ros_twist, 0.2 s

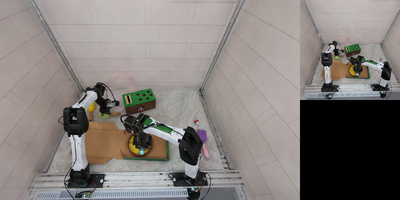R 143 -25 127, -22 2 -98, 8 100 0, 23. L 470 244 63, 10 -25 -96, 99 3 10, 55. Camera -122 -58 893, 64 -2 -77, -2 -100 1

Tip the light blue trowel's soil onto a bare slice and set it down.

right_twist: {linear: {x: 0.036, y: 0.001, z: 0.034}, angular: {x: 0.03, y: 0.28, z: 0.00}}
right_gripper: {position: 0.000}
left_twist: {linear: {x: 0.000, y: 0.000, z: 0.000}, angular: {x: 0.00, y: 0.00, z: 0.00}}
left_gripper: {position: 0.056}
